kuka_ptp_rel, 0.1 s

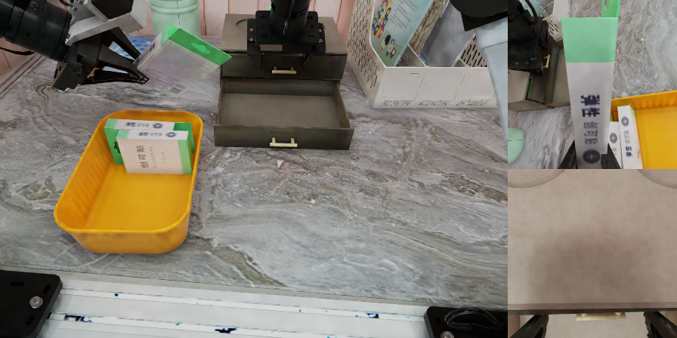R joints 35 128 111 -51 14 28, 453 -35 93, 43 1 -90, 7 -100 2, 83. L joints -8 62 41 -31 43 75, 248 153 169, 34 -74 -58, -89 -6 -44, 17. Camera -163 -16 397, 73 3 -69, 7 -100 3

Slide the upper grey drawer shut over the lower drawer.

R: PTP_REL {A1 0.56, A2 -1.12, A3 -1.06, A4 -0.21, A5 1.00, A6 0.63}
R: GRIP(91.2)
L: PTP_REL {A1 0.53, A2 2.63, A3 -2.70, A4 10.39, A5 4.02, A6 1.84}
L: GRIP(13.6)
